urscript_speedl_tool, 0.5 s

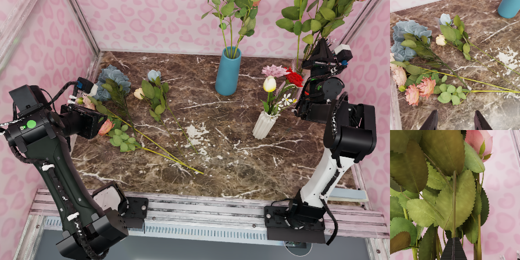R 427 570 624, 6 -48 87, 98 21 6, 2. L -284 590 349, 28 72 64, 92 0 -40, 40. Camera 871, 0 89 46, 100 0 0

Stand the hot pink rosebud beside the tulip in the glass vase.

speedl(in_tool([0.000, 0.000, 0.000, 0.00, 0.00, 0.01]), a=5) # right
rq_move(255) # right
speedl(in_tool([0.000, 0.000, 0.000, 0.00, 0.00, 0.00]), a=5) # left
rq_move(143) # left
